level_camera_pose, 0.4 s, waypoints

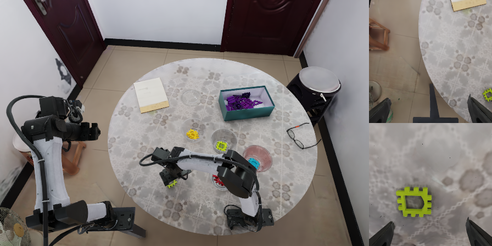R -58 928 316, -6 100 7, 87 2 50, 87. L -397 661 401, 1 88 47, 100 -3 4, 92. Camera 980, -1 83 56, 100 2 0
R485732329494600507587502550087 L401665350501588547600497504092

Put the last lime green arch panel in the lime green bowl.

R476737328493599510588502548089
